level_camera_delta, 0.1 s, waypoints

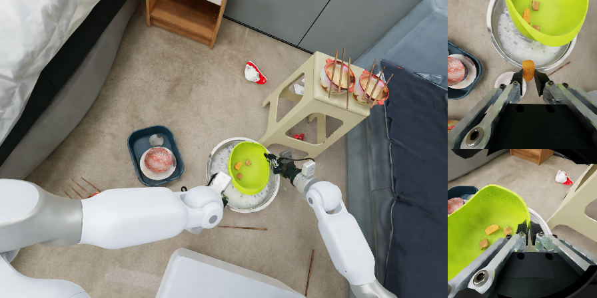R 397 798 328, -33 64 69, 90 0 43, 9. L 191 791 153, 36 89 29, 82 -15 -55, 24. Camera 1025, 24 90 38, 97 -26 0

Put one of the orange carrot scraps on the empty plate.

R499500500500501500491 L466594475498501498493
